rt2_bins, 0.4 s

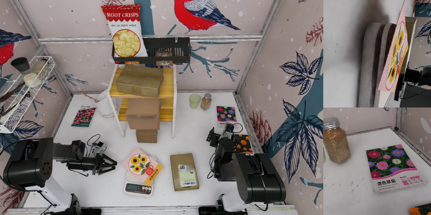R 350 -360 121, 93 -30 -22, -32 -95 -5, 92. L 213 180 51, 8 -92 -39, 6 -39 92, 44. Camera -128 -56 876, 65 0 -76, -1 -100 -1

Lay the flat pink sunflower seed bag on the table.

0 128 128 128 128 128 128 0 130 106 126 128 128 129 134
